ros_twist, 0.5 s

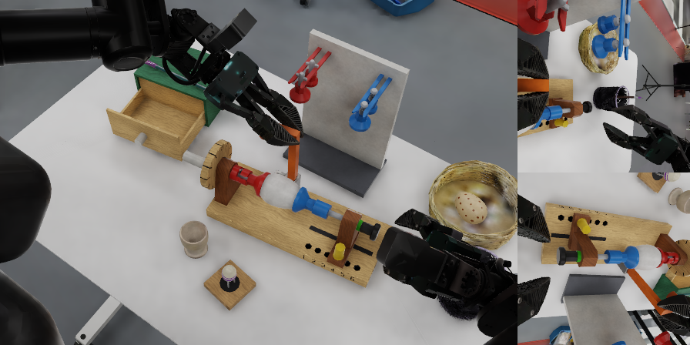R 524 -218 141, 39 63 -67, 81 11 57, 43. L 570 3 186, 11 -84 -53, -99 -14 1, 14. Camera 18 -325 967, 47 34 -81, 59 -81 0

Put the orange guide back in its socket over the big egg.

right_twist: {linear: {x: 0.000, y: 0.000, z: 0.000}, angular: {x: 0.00, y: 0.00, z: 0.00}}
right_gripper: {position: 0.044}
left_twist: {linear: {x: -0.001, y: 0.000, z: 0.001}, angular: {x: 0.02, y: 0.00, z: 0.07}}
left_gripper: {position: 0.000}
